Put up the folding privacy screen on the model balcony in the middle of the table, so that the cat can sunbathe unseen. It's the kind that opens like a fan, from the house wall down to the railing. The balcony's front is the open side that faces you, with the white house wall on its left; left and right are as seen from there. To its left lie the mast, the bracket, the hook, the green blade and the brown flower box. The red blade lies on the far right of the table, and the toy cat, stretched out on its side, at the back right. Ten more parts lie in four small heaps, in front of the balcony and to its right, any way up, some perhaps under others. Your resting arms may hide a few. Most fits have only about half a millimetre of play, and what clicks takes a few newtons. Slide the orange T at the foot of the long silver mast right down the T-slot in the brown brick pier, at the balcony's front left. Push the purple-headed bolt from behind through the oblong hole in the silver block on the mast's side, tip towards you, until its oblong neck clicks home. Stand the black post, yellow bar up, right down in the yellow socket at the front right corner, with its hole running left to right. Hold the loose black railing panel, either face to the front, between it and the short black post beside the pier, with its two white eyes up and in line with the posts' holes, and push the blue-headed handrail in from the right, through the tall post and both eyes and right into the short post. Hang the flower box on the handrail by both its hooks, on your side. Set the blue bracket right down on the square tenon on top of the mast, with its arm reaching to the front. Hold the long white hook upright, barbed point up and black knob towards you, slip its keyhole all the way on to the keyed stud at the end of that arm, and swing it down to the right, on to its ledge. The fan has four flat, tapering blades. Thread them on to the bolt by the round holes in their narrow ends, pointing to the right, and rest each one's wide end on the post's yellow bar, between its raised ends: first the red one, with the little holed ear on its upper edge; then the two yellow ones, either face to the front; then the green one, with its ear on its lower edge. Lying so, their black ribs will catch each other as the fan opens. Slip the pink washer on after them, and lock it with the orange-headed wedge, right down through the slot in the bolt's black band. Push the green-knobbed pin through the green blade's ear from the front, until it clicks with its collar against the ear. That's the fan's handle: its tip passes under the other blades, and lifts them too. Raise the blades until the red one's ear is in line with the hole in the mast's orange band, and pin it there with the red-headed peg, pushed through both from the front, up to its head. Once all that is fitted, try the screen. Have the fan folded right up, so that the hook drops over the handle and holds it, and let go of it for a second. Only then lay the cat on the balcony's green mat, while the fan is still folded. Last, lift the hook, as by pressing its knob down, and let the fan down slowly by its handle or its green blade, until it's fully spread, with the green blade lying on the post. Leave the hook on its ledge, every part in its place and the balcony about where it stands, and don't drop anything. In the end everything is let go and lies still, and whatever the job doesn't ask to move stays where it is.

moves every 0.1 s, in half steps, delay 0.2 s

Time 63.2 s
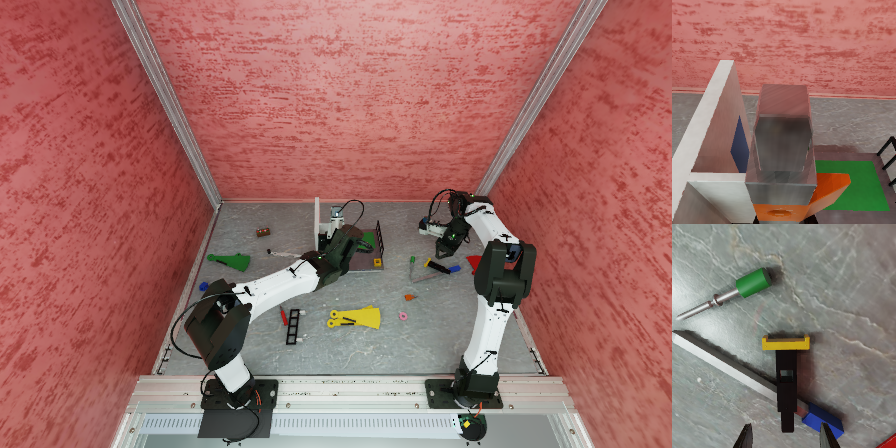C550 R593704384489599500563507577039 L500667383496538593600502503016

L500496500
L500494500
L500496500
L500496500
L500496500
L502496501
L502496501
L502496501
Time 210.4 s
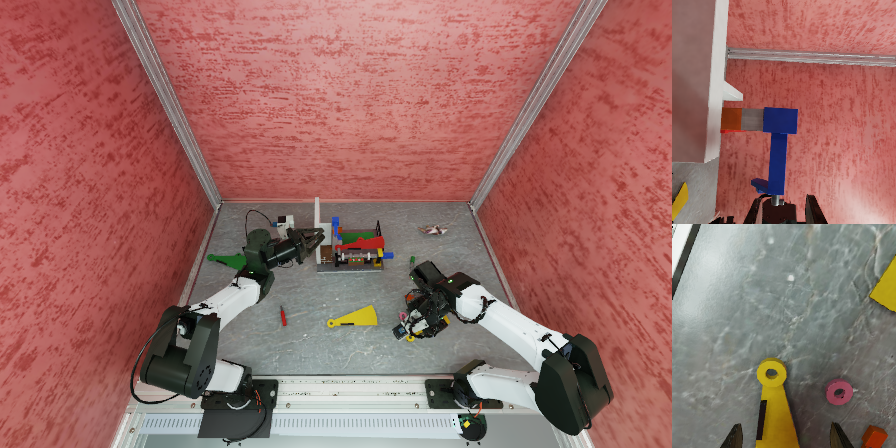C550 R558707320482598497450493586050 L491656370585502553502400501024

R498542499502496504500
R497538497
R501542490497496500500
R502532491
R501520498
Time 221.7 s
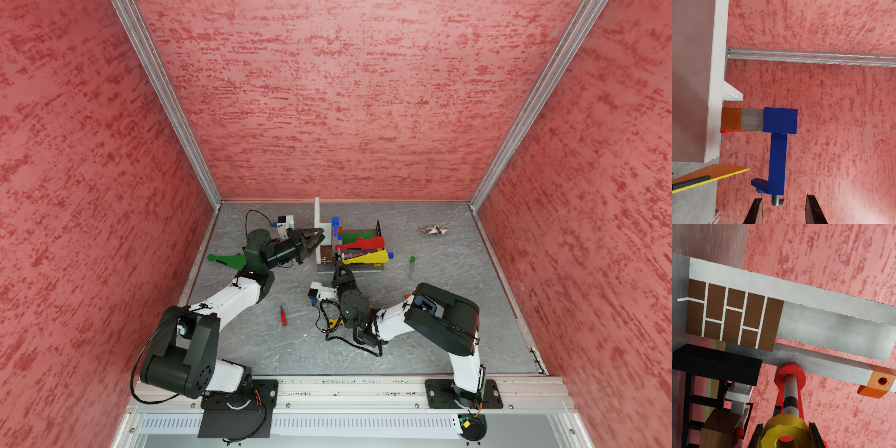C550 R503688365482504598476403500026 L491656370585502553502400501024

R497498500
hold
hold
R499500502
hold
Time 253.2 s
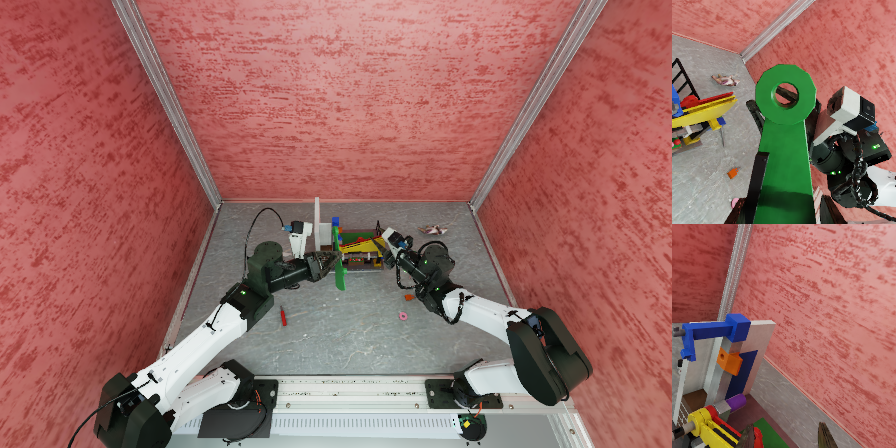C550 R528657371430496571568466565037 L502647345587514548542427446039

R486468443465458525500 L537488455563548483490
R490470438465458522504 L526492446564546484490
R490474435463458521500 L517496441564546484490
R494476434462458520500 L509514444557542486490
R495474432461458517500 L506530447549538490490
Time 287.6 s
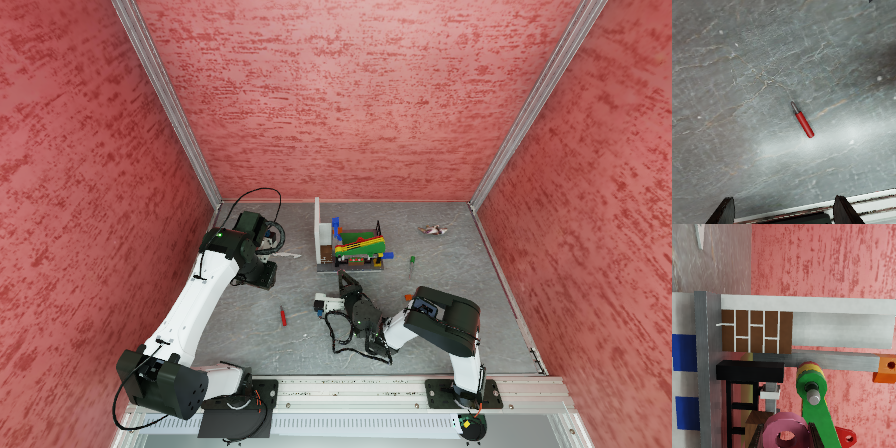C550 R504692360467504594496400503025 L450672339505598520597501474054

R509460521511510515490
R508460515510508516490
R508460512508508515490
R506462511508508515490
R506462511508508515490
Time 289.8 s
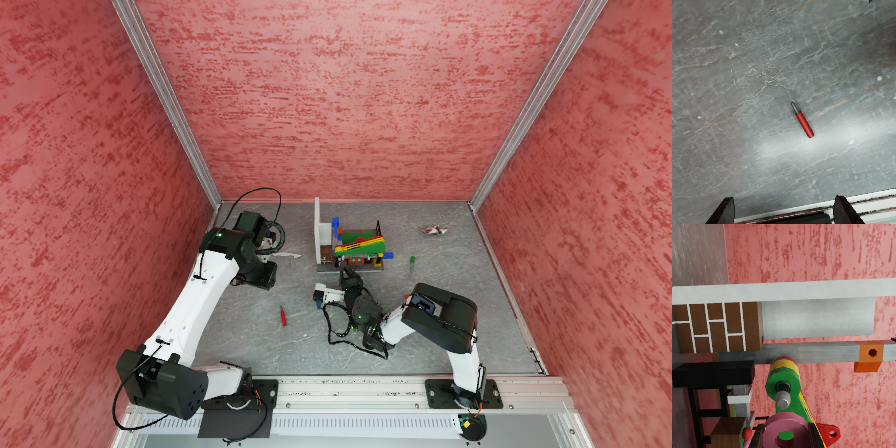C550 R505686364473497596503400497025 L450672339505598520597501474054

R487512502
R492518506497500495490
R494522510497500495490
R492528512495498493490
R494528510495498493490
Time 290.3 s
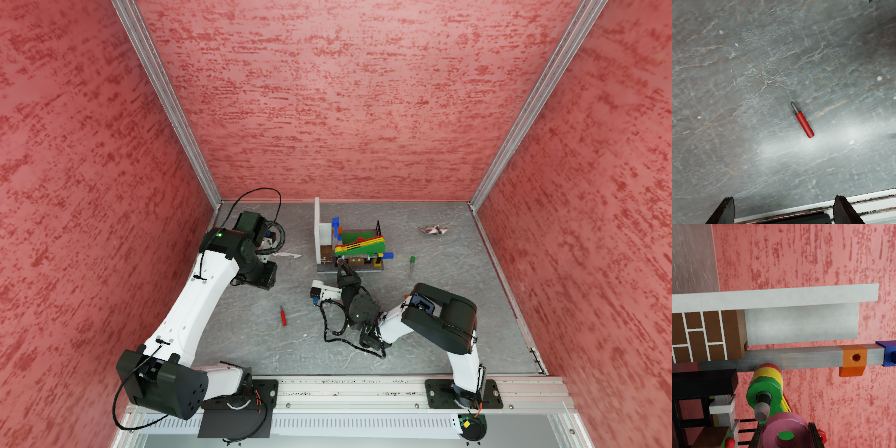C550 R503684364474494596504400495025 L450672339505598520597501474054

R495532509495498493490
R496534505494498492490
R493534502494498492490
R493534502494498492490
R493532502495498493490
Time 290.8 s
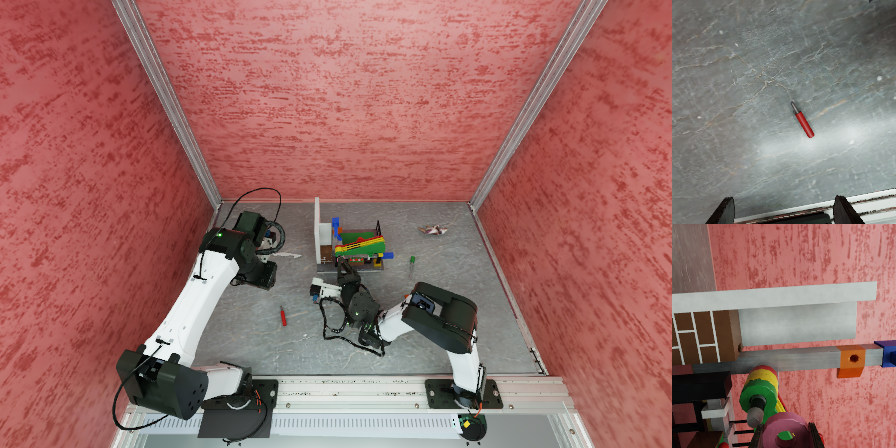C550 R504683365475494597505400495025 L450672339505598520597501474054

R494530500495498493490
R497522500
R497510500
hold
R499502502
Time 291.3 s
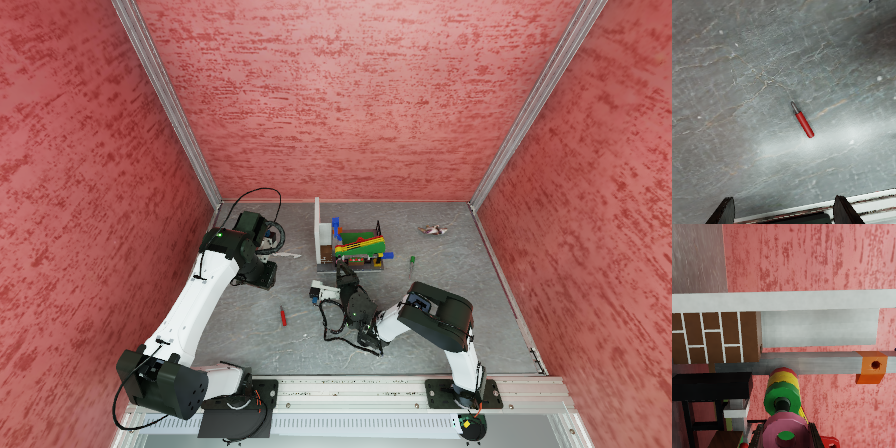C550 R503687365475497597501400497025 L450672339505598520597501474054

R500500503
hold
R502498504
hold
R500498503
R500500503
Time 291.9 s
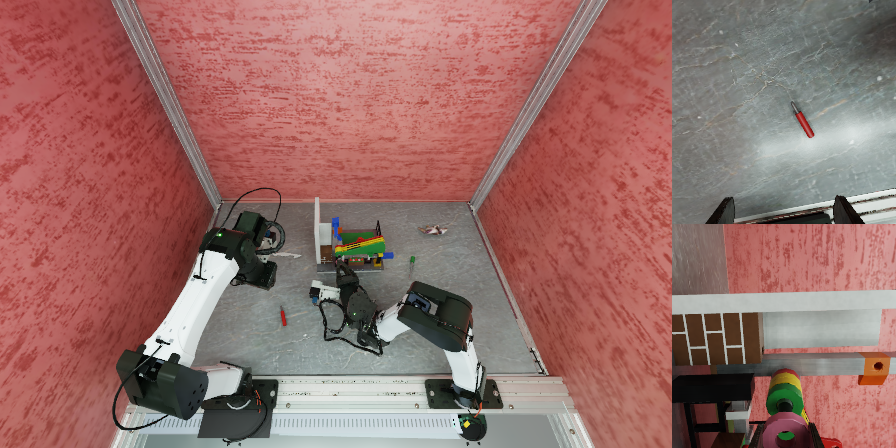C550 R503687366474497597501400497025 L450672339505598520597501474054

R499500504
hold
R499502504
R498502506
R498500511
R498500514
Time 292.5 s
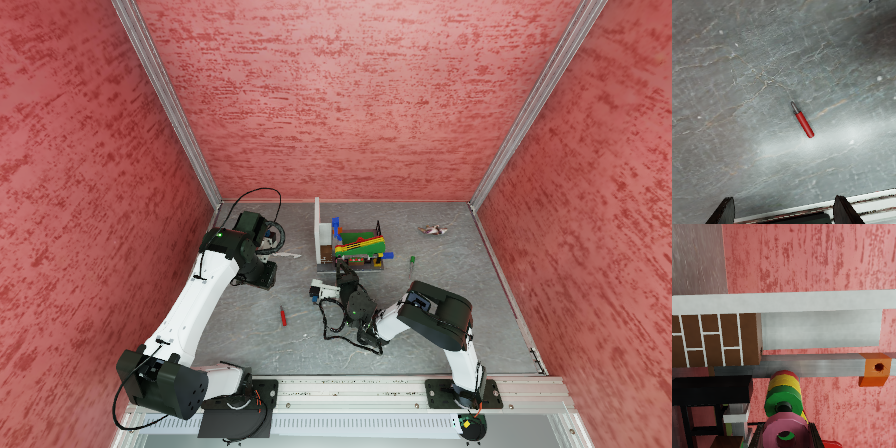C550 R503687367474497597502400497025 L450672339505598520597501474054

R498500511
R498500511
R499500513
R499500513
R500498516
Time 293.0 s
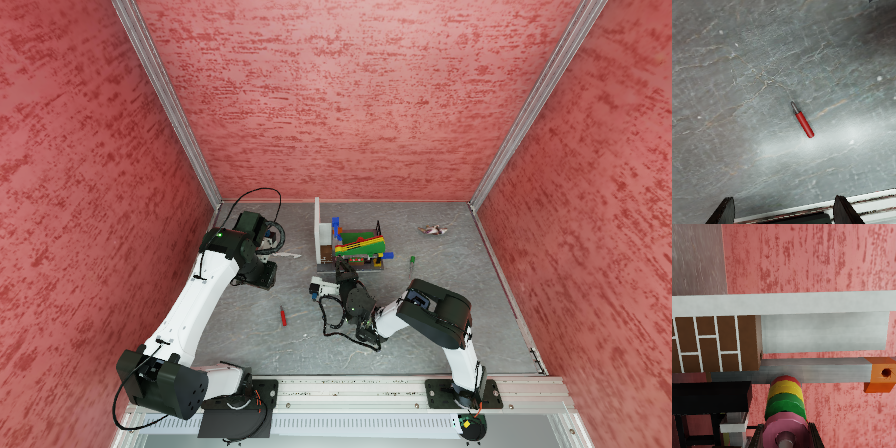C550 R502687369475497597501400497025 L450672339505598520597501474054

R500498516
R499498513
R501498508
hold
hold
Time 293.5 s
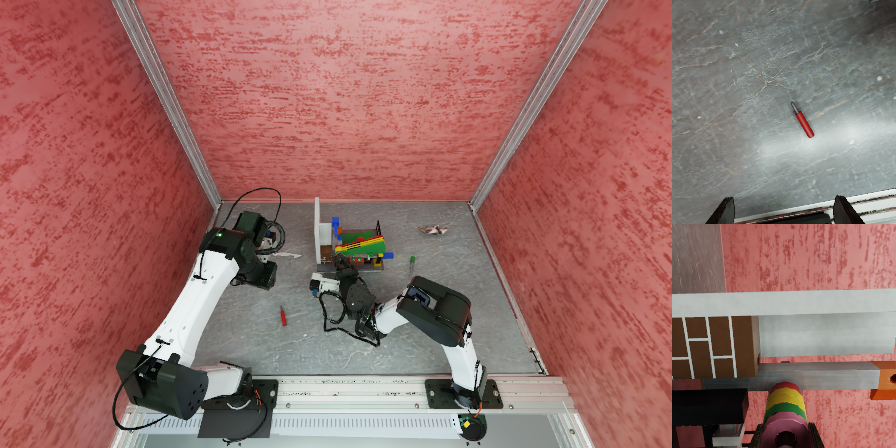C550 R503687372474497597501400498025 L450672339505598520597501474054

hold
R498498499 L498500499
R498498496
R498498496500500500514 L498498527496500502500
R498498496 L497498558495500503500
R498498496 L497496577495498503500
R498496496 L493504581495498503494
R498496496 L490506581495498503494
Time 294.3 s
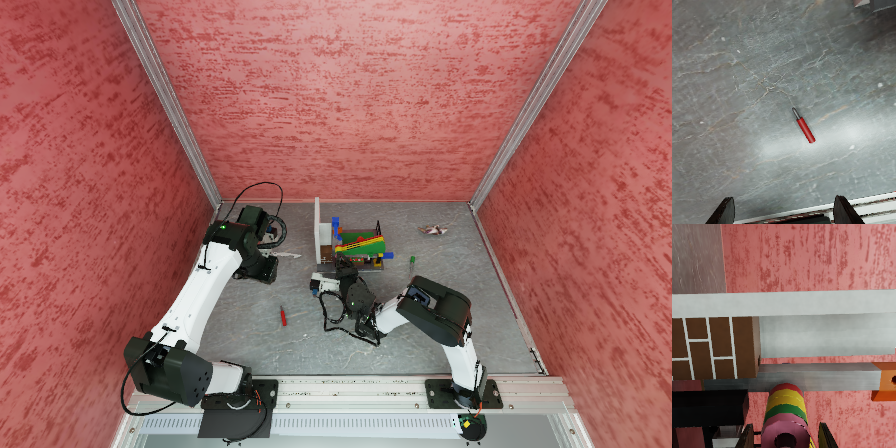C550 R502687372474497597501400498037 L450672346503598517597501475054

R500496497 L488506577495498503500
R503494497 L485514578493498502500
R504492498502502501500 L484522573492500503500
R506492500 L483524568492500503500
R509500487499502502500 L481530568490500502493
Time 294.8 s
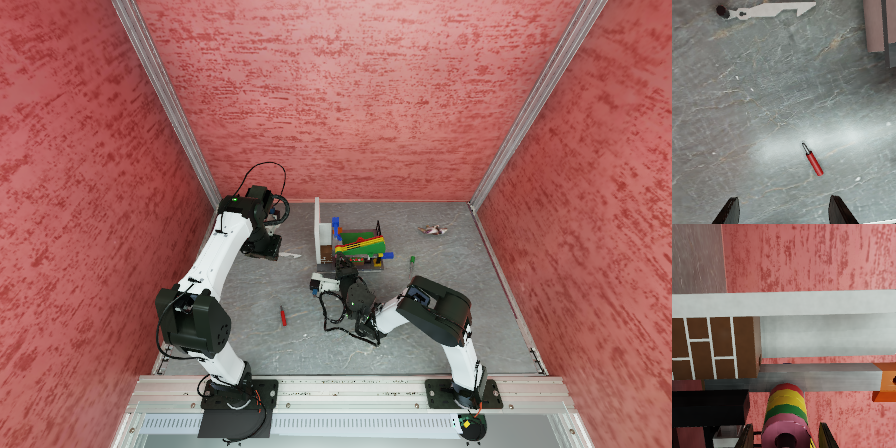C550 R502687372474498597501400498037 L449674361502599514597501477049

R514506475497504500500 L478536565490498502493
R516512466496504499500 L477536563492498501500
R512518450490502496500 L476544558490498502500
R510522440484498494500 L474548560490500502500
R510526437479498490500 L474546554490500502500
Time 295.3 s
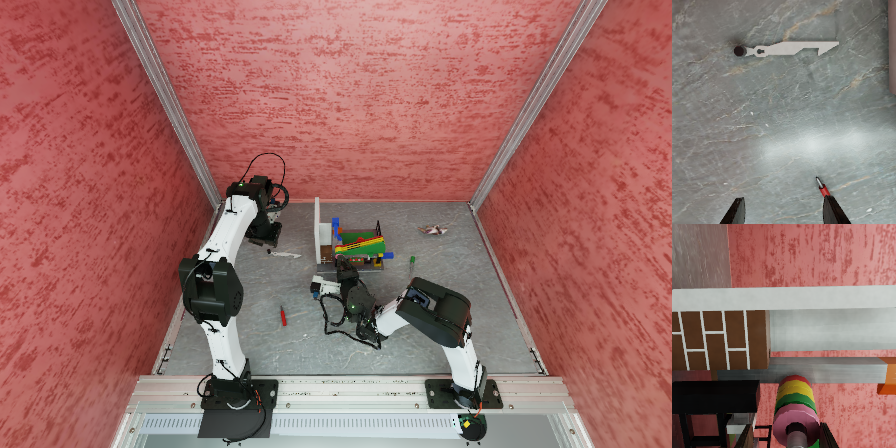C550 R503689369475499597500400499038 L446681377501600510598501479043

R509516447478500492500 L471554552490500502493
R510510458478502492500 L469558547490500502493
R512512465478504492500 L471558546490500502500
R517520465476504487500 L468564543489498501500
R522524463475504486500 L467568541489498501500
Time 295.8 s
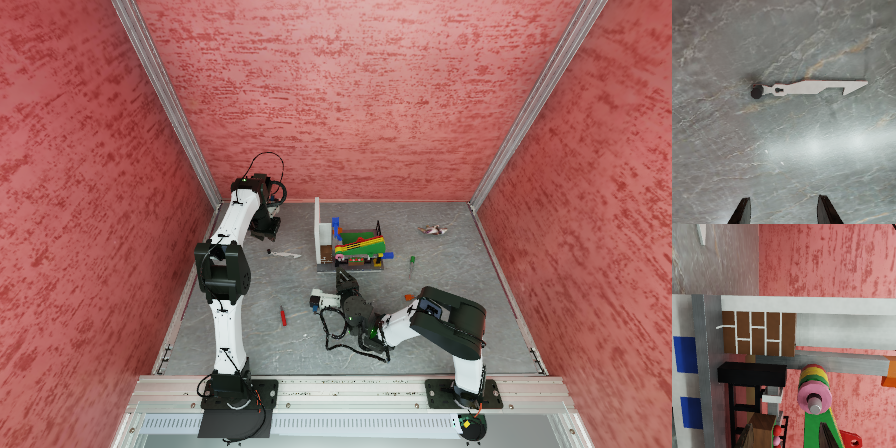C550 R503692360472512595496401511038 L442691389500600506598501480037

R523522462476504485500 L467568535489496501500
R531522458475504483500 L477546517492498501500
R537524455470504479500 L487524502494500500500
R547526461467506477500 L494506495
R556528469464508474500 L495502493
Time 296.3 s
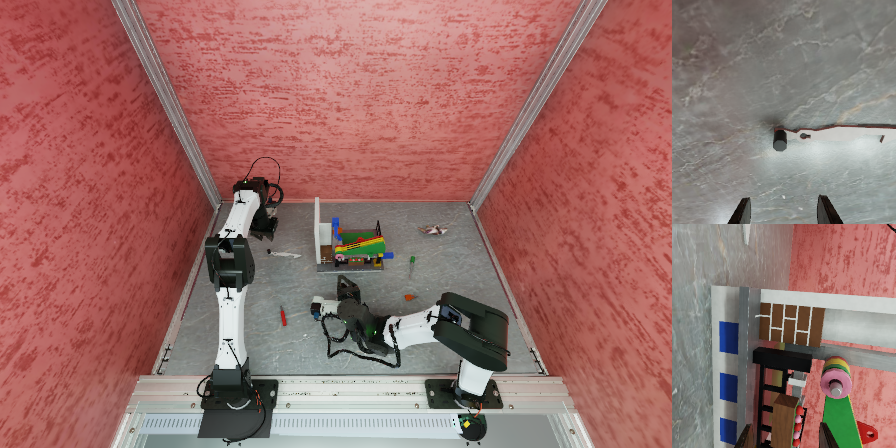C550 R505695352474530592488405527038 L437703398500600502598501482037

R562532487461510474500 L495502493
R567538500457510476500 L495502493
R573544516454514476500 L495502493
R580548524450518478500 L497502495
R579546519449518479500 L495502496
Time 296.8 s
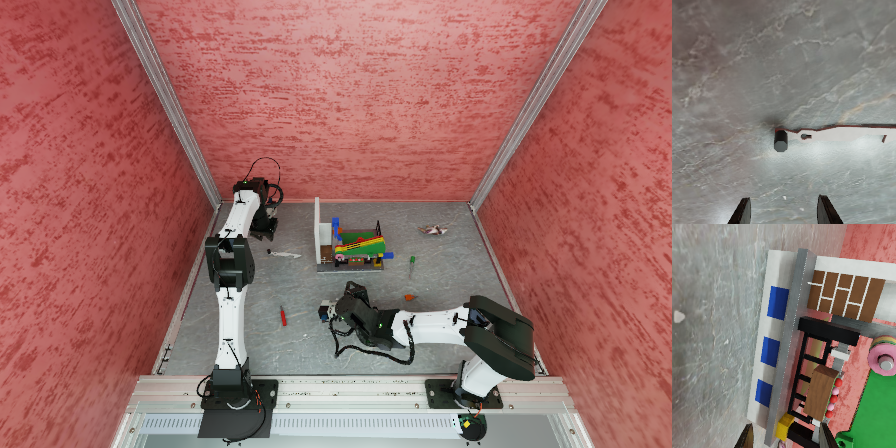C550 R515700352486552584479415549038 L437703398500600502598501481037

R579546510449518482500 L497502495
R581548499446518482500 L498502496
R584550491445518484500
R584546483445520487500
R585540476444522488500
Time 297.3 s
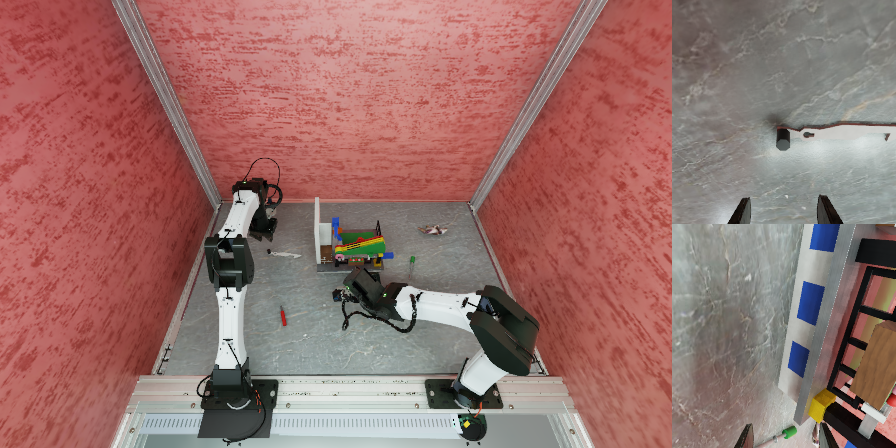C550 R527704358500572569483432571038 L436703397500600501598500482037

R581532467444524491500
R580526463446524492500
R578522454444524494500
R577518448444526494500
R574512442444528497500
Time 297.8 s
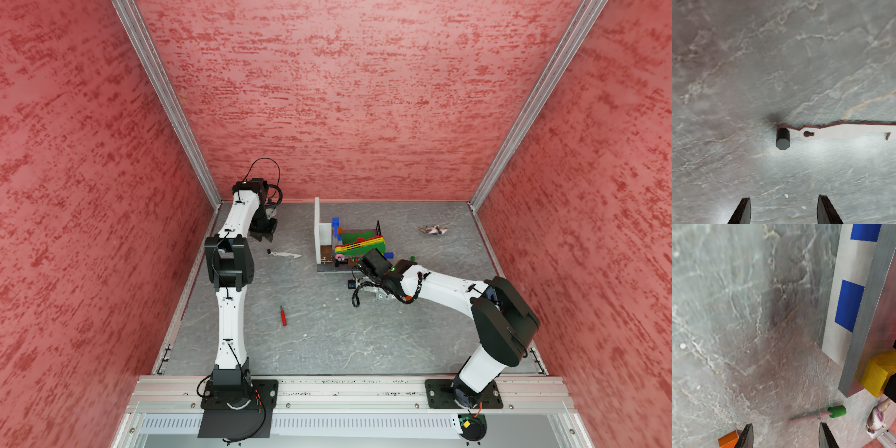C550 R542708358511588546495455589038 L436704397500600501598500482037

R570506439447528497500
R551506444457518497500
R543504445460516497500
R538502448463514497500
R538498451464516498500
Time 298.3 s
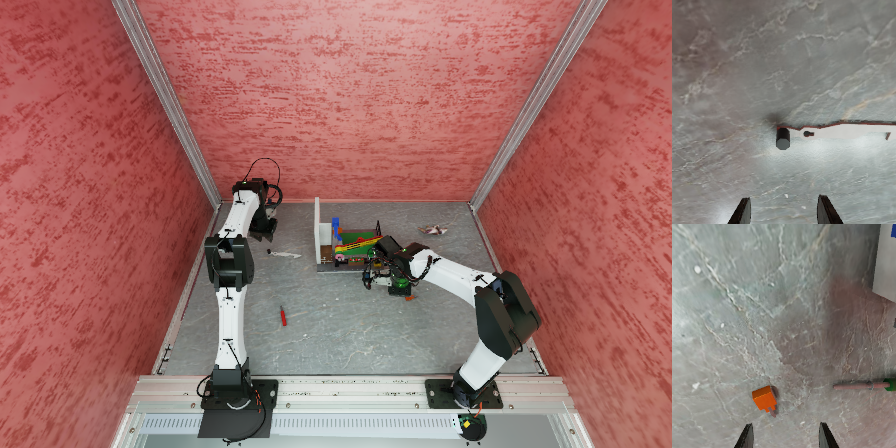C550 R553708354516596521512477596038 L436704397500600501598500482037

R534498455469514499500
R530496460473512498500
R526496464474510499500
R525494469477510499500
R526494470477510499500
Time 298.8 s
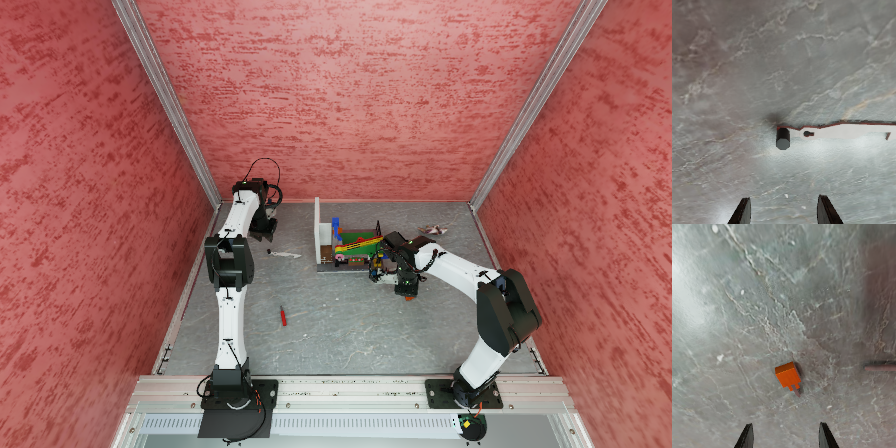C550 R558706350516599507523490597038 L436704397500600501598500482037

R525494469477510499500
R519496472480508499500
R514500472483504498500
R511502472484502497500
R510502474486500498500
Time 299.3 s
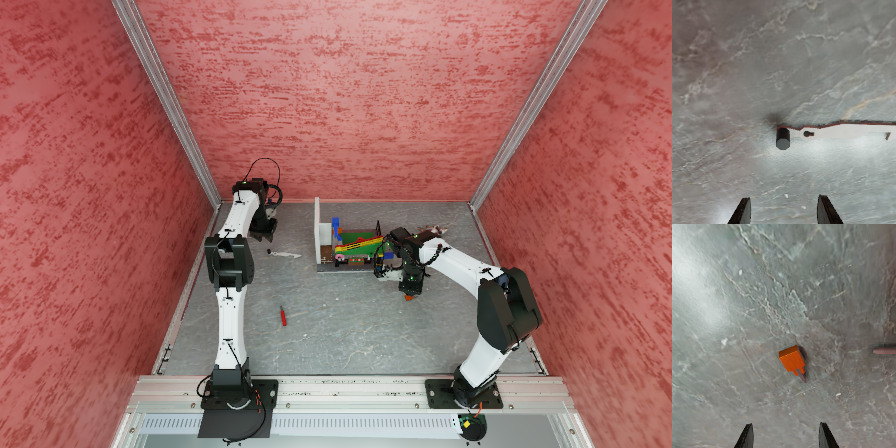C550 R561705350515599501529495596038 L436704397500600501598500482037

R508502475487500497500
R510502477487500497500
R507502480489500498500
R506502487493500499500
R504500493
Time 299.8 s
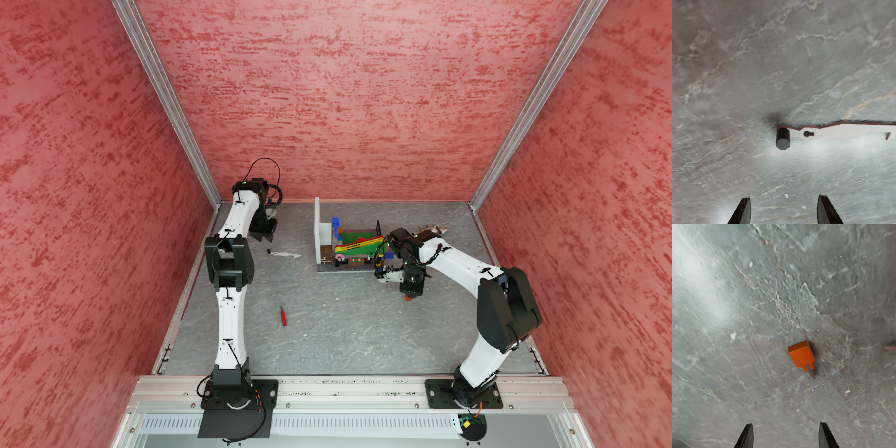C550 R561705348515599497529498596038 L436704397500600501598500482037

hold
hold
hold
hold
R496514507500484506500 L505528507503502500500
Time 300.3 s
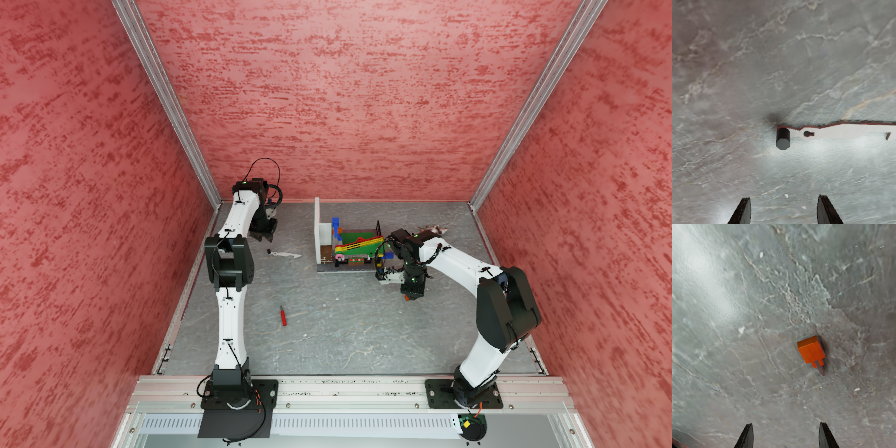C550 R562705346516599494530501595038 L436704397500600501598500482037

R494528513501468511500 L508558512506506500500
R494528510499470510500 L507550514507504501500
R497532513501464511500 L504538520510504501500
R494534519502460515500 L503526521511504499500
R497540521503456518500 L504518514508504499500
R497538524505454518500 L504506511507504501500
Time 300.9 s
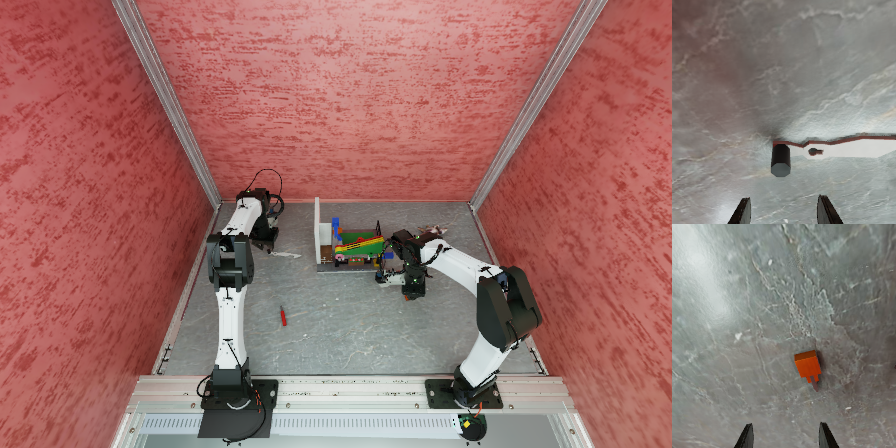C550 R562709348511599496514503599038 L436715395499600498598500481037

R496534529508458518500 L504492517508502499500
R496532529510462516500 L505488515508502499500
R497542519505472512500 L505488515508502499500
R500552506501480508500 L504488517508502499500
R497544500499486504500 L505488515508502499500
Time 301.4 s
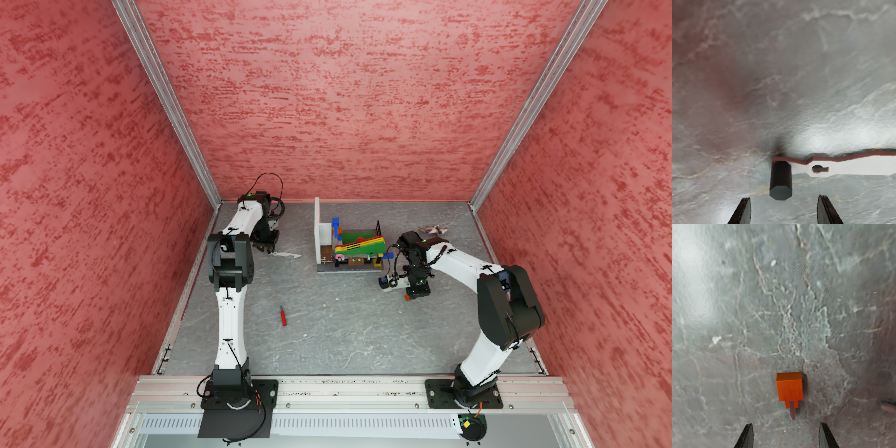C550 R563714351502600499494501600038 L436718395499600497598500481037

R496528499500490503500 L505500512506502500500
R493512505503494503500 L504510511
R495510503 L503520505
R496510499 L504526501
R497510497 L504520501
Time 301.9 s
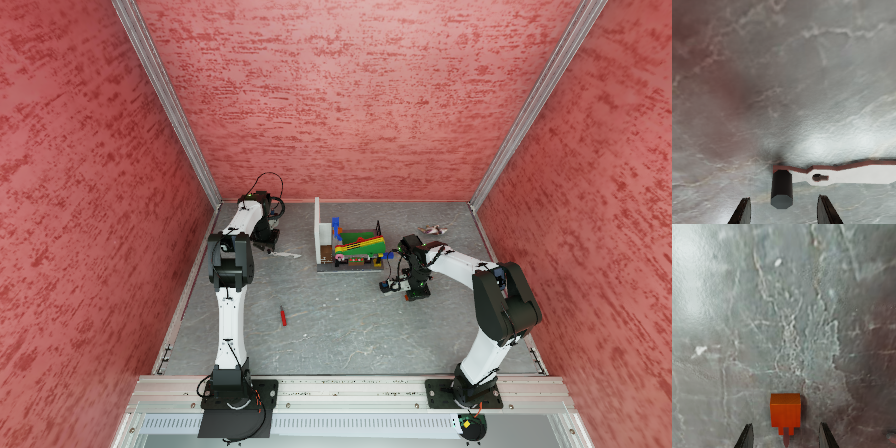C550 R563719352501600499488501599038 L436718396499600499598501481037

R497508497 L503506508
R496504502502498501500 L504498511
R496508502 L504496511
R499514502 L503496508
R501518498 L503496508
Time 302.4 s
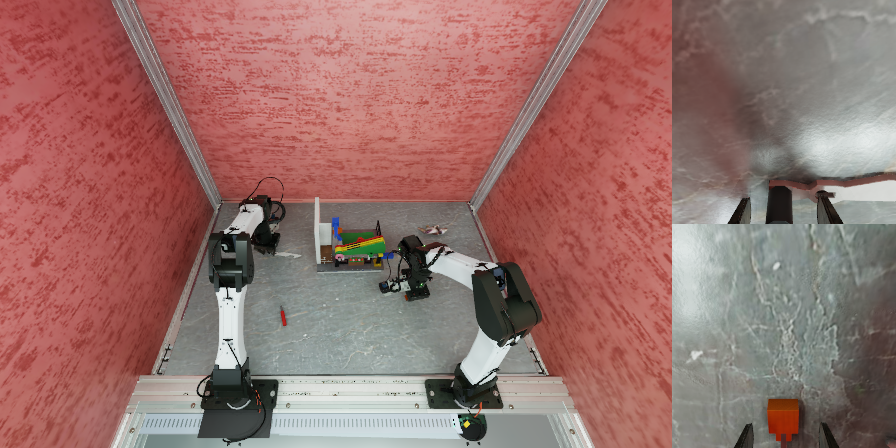C550 R563720352500600500487500599038 L436722395499600498598500481037

R500520497 L503496508
R500514497 L503496508
R500510500 L503496505501502498482
R500506500 L502496501498500499482
R500504500 L500496500498500499472
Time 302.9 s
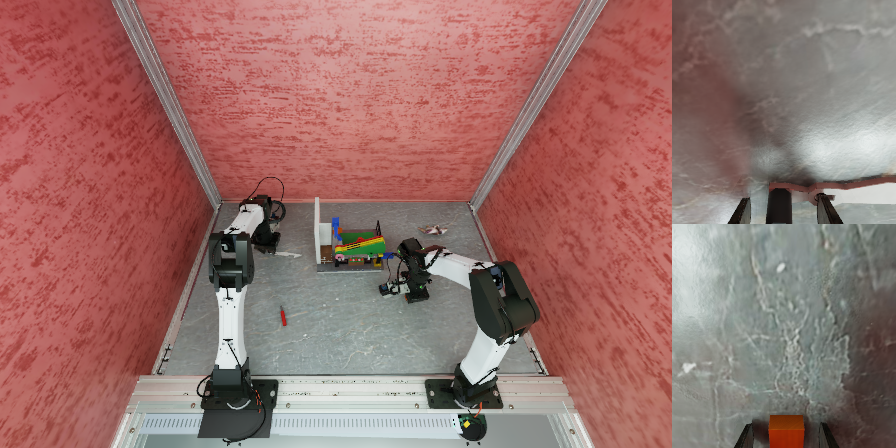C550 R563723352500600500487500599038 L437722396499600500598501480032

L500496500500500500480
L500496503500500500490
L500496503500500500490
L499496502500500500490
hold
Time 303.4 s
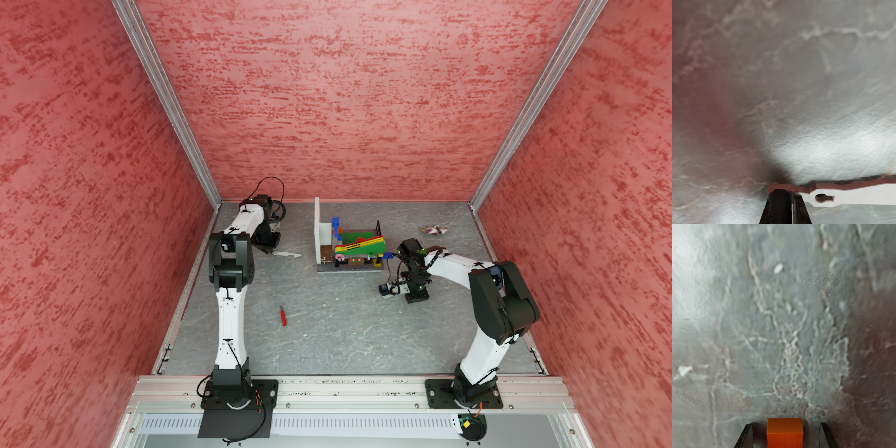C550 R563723352499600500487499599038 L437722397499600501598501480011

L500504494
R501502498497500500488 L500504494
R500502500497500500488 L500504497
R500502500497500500492 L500504497
L500504497
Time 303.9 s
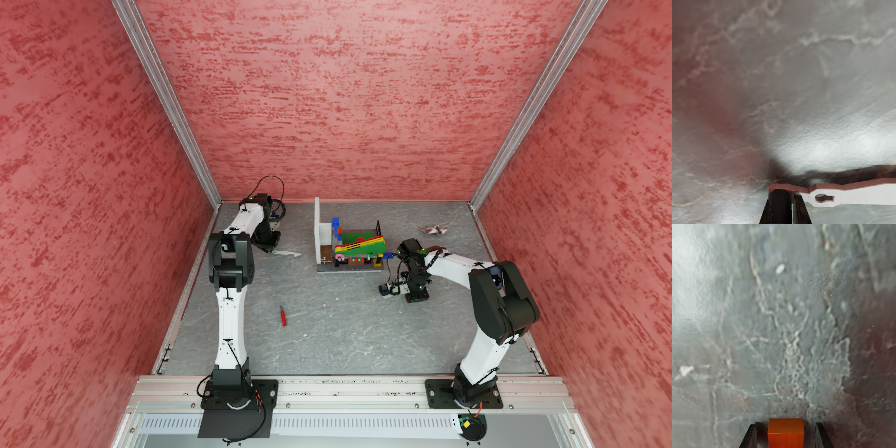C550 R563723352499600500486500599030 L437721397499600501598501480011

hold
hold
R499502502500500500475
R499502502500500500475
R500502500500500500484
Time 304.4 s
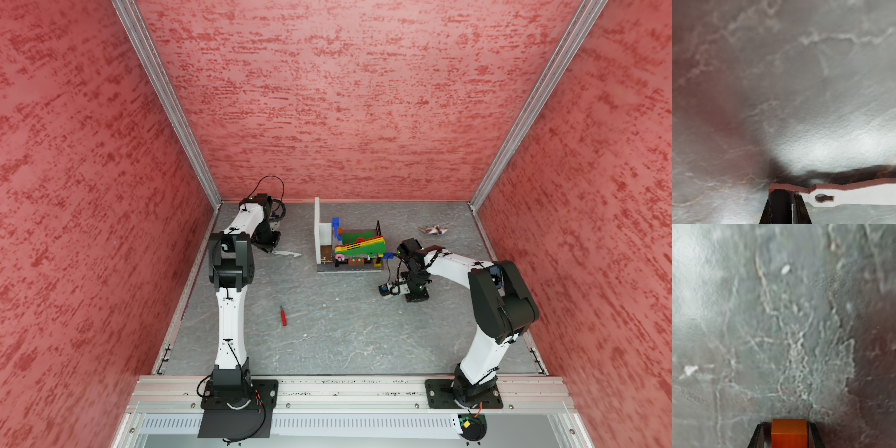C550 R563723352499600499486501599021 L437721397499600501598501480011

R500502500500500500484
R501502498500500500484
hold
hold
hold
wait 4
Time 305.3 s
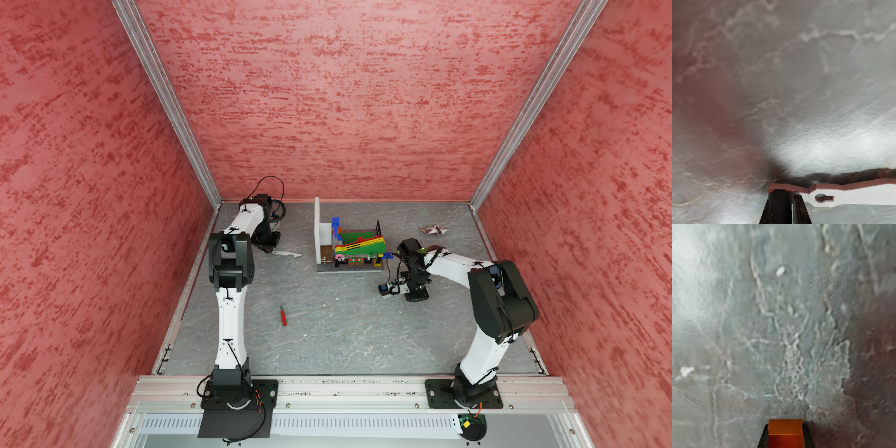C550 R563723352499600499486501599017 L437721397499600501598501480011

R507472501502506494490
R514442505504512490490
R499414520518516489490
R480392533533516489490
R465410528545518488490
R458436521550520488490
R456452520553526491490
R456458523558530495490
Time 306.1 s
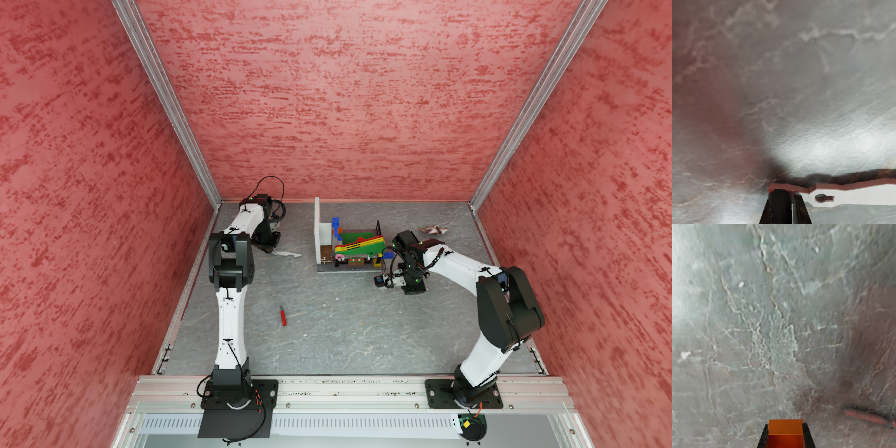C550 R558712356504599512490489599017 L437721397499600500598501480011

R454446529561532503490
R450434533566532510490
R450428530566532518490
R448426526565530522490
R448426523561530527490
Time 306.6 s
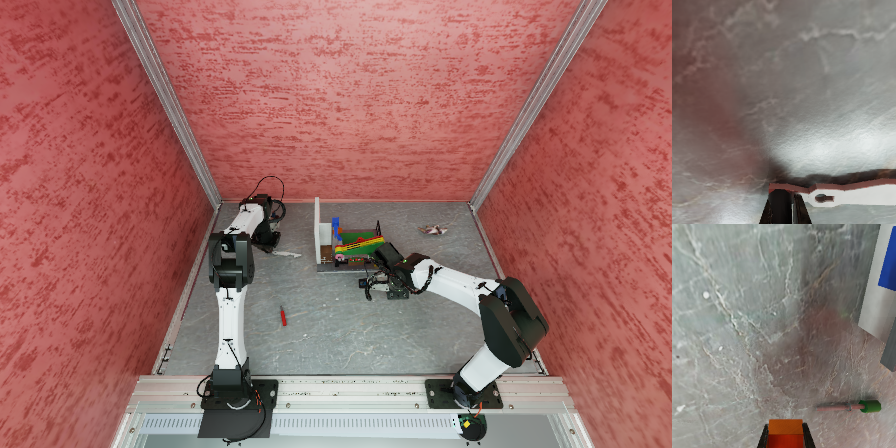C550 R547708356509592537499463593017 L437721397499600500598501480011

R445422524559530533490
R446422522558530537490
R448420521557528541490
R446416519556528546490
R445410521554528550490
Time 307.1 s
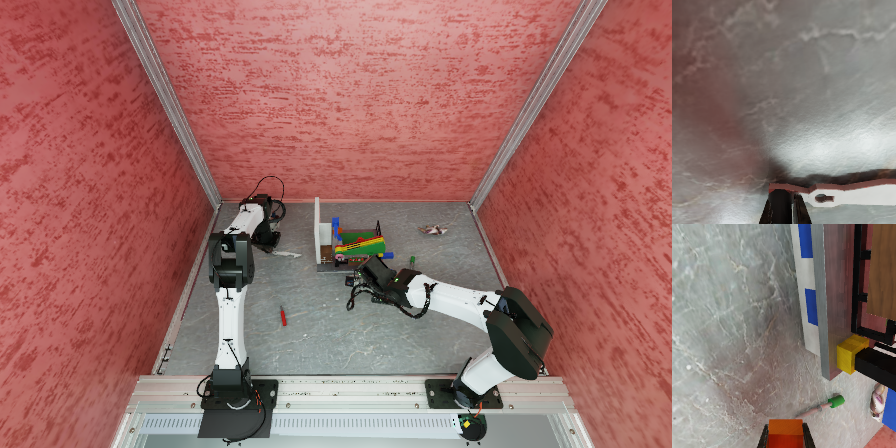C550 R536702356504580560513440579017 L437721397499600500598501480011

R445408521553528554490
R446406519552528556490
R449406519549528559490
R450404520548528560490
R452406522545526564490
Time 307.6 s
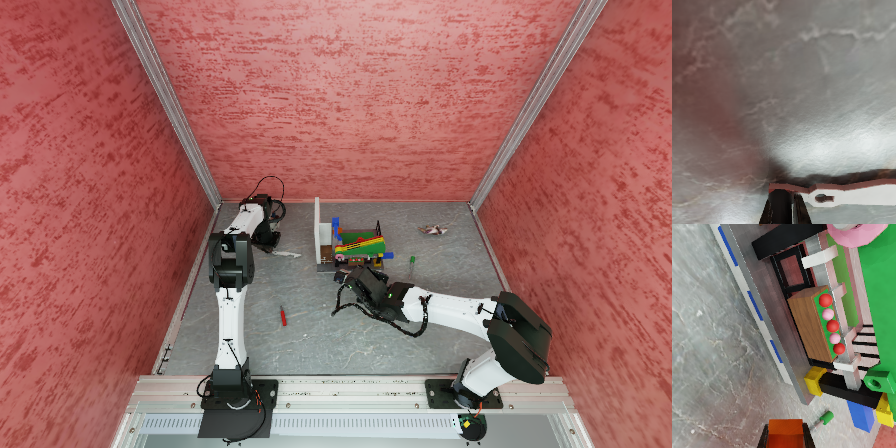C550 R523694357494562578536428560017 L437721397499600500598501480011

R455412522543526564490
R456418523540526564490
R458422524538526565490
R462422525537526567490
R465418525536524568490
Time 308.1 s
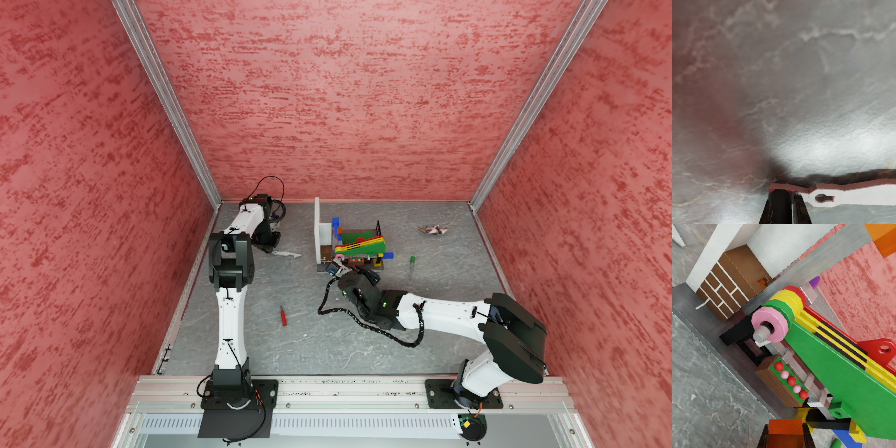C550 R514686359487545588559432543017 L437721397499600500598501480011

R472416523535524570490
R474414520535524573490
R476414516533524574490
R478414513533522574490
R484414510532522576490
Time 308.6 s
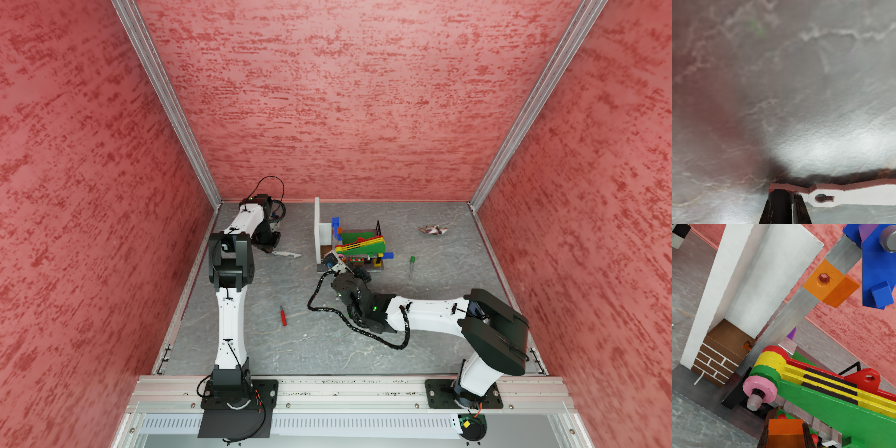C550 R507681363485527595580447528017 L437721397499600500598501480011

R488412508531522577490
R493412505529520579490
R496412502528520580490
R496420499528518577490
R497428497526514573490
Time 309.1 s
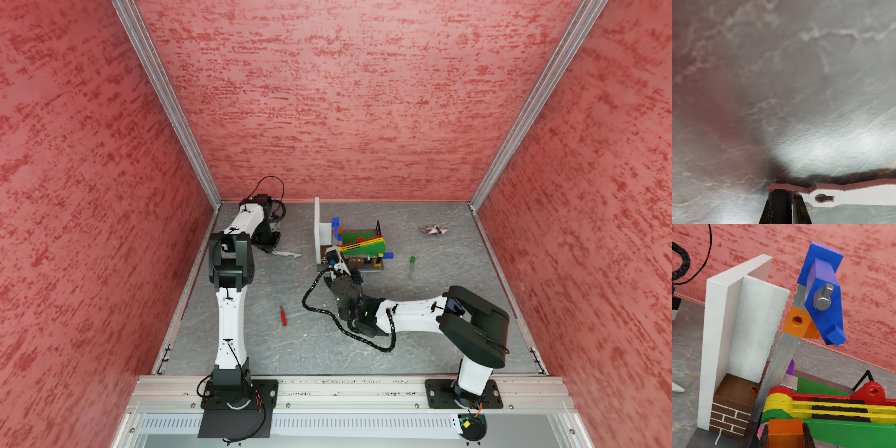C550 R503676365487511599595472515017 L437721397499600500598501480011

R503448500519512557490
R510462504514510542490
R513470506512508532490
R513476509509508526490
R513480509507508522490
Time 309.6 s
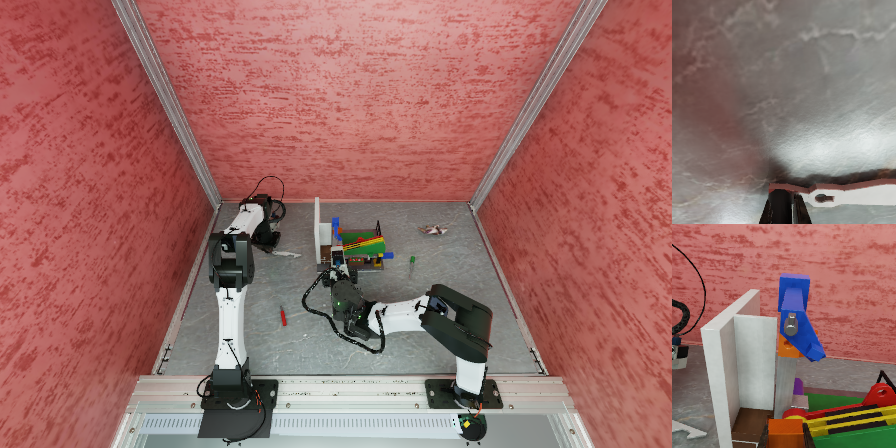C550 R501673366490500600599493510017 L437721397499600500598501480011

R515482508507508519490
R516482509505508518490
R516484509505508518490
R516480509507508517490
R513478506507506517490
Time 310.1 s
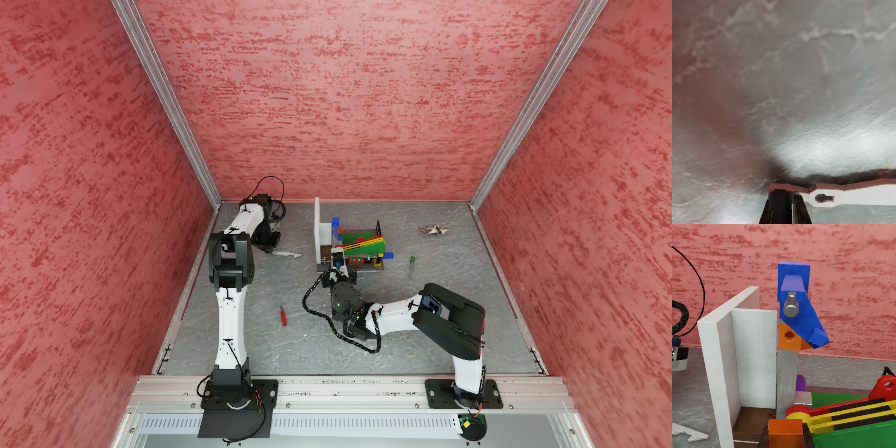C550 R500676367491499600599495509017 L437721397499600500598501480011

R514474505507506517490
R513470503507506517490
R513472503505506515490
R513472503505506515490
R511474502504506514490
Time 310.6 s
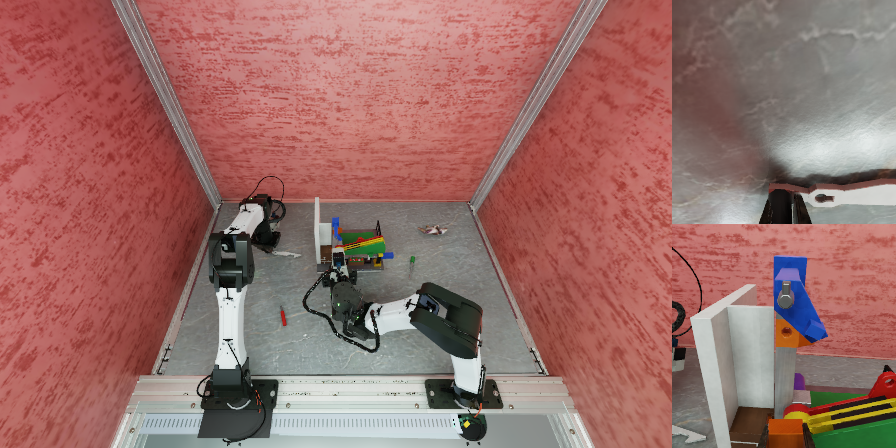C550 R501677368491498600600496508017 L437721397499600500598501480011

R510478501504504511490
R507480501502502510490
R506482500502502507490
R503484500
R501486498
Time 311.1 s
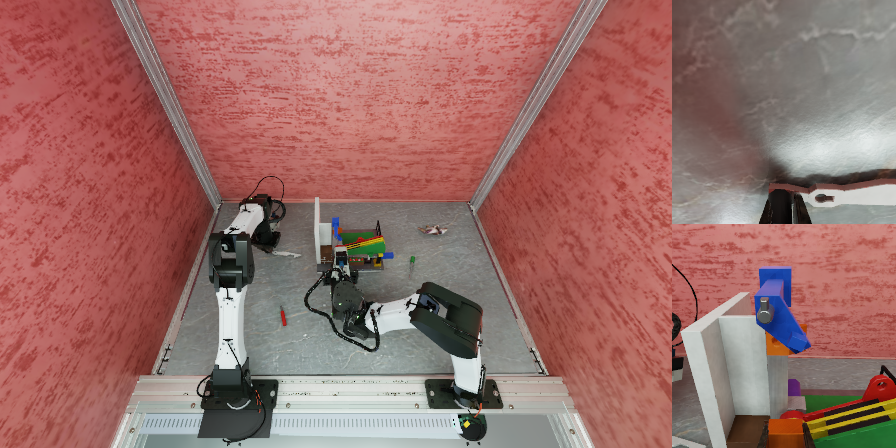C550 R502675368494496600600500506017 L437721397499600500598501480011

R500488497
R498492499
R497496500
hold
hold
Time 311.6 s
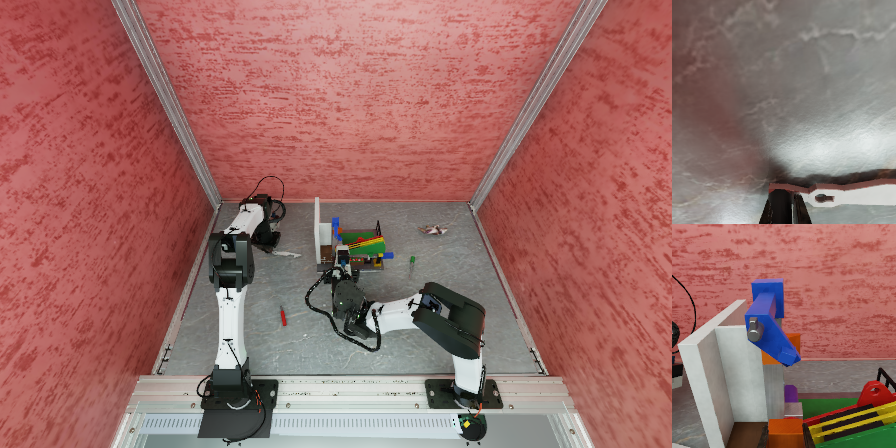C550 R503673368495496600600503506017 L437721397499600500598501480011

hold
R498504499
hold
hold
R498504499
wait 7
R502508501
R503514503498498496490
R503516503
R503520505
R505524507497498495490
R505524510
R504522511
R502522510
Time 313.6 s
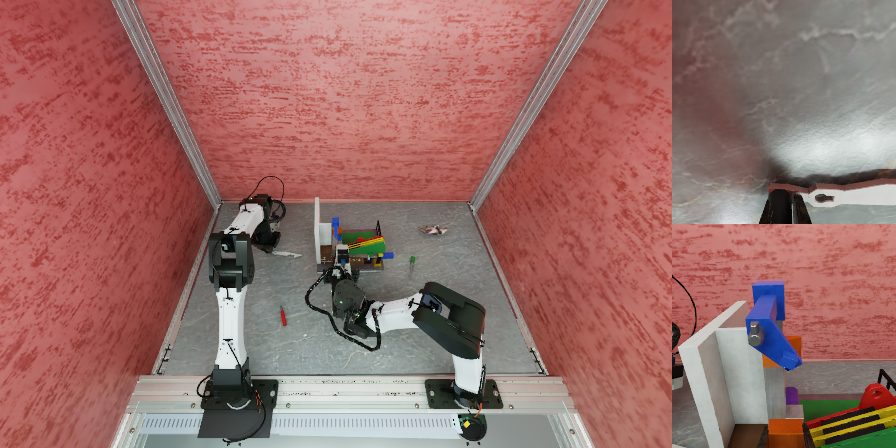C550 R503673369494496600600502506017 L437721397499600500598501480011

R502520507
R499520504
R500520503
R500518503
R500518503
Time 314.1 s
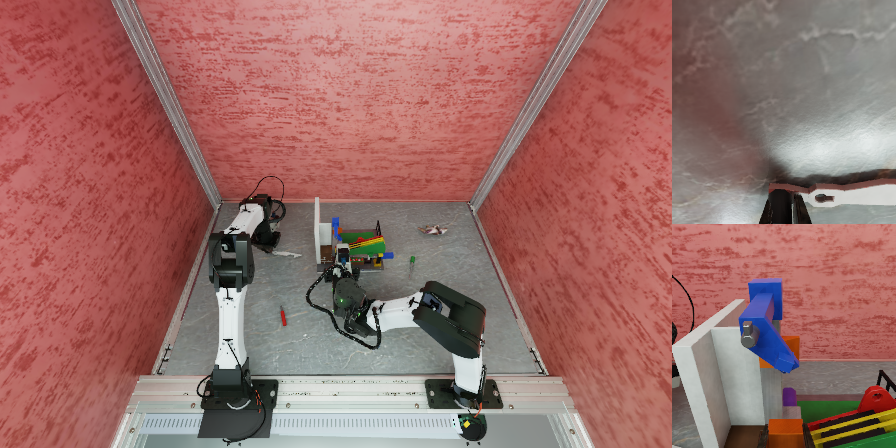C550 R503674369494496600600502506017 L437721397499600500598501480011

R500518503
R500518503
R502518501
R500516500
R500510500
hold
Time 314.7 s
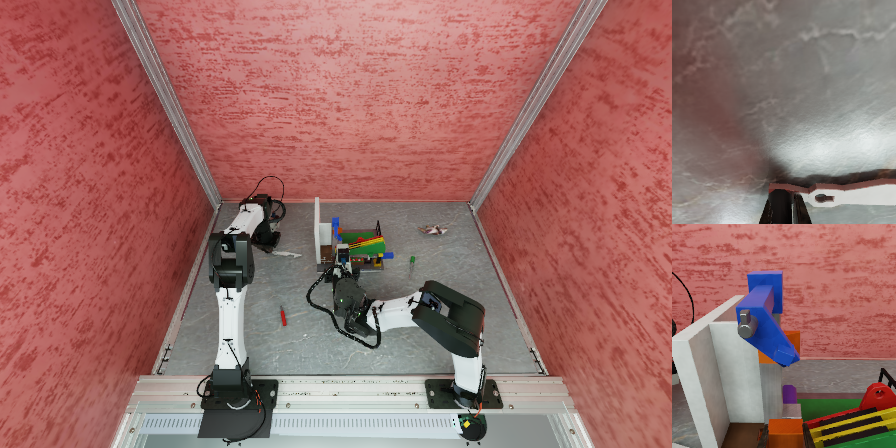C550 R503675370493497600600501507017 L437721397499600500598501480011

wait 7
R502500501
R502502501
hold
R502502501
R500502500
hold
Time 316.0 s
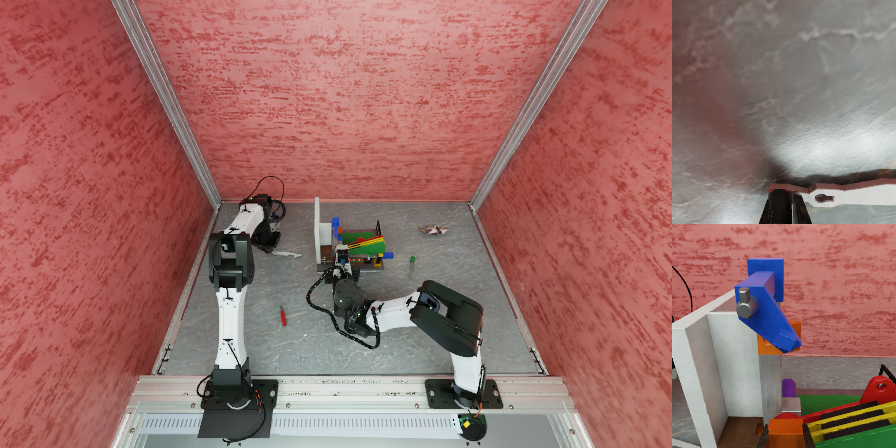C550 R503677370493498600600500507017 L437721397499600500598501480011

R501502498
R501502498
hold
R500502500
hold
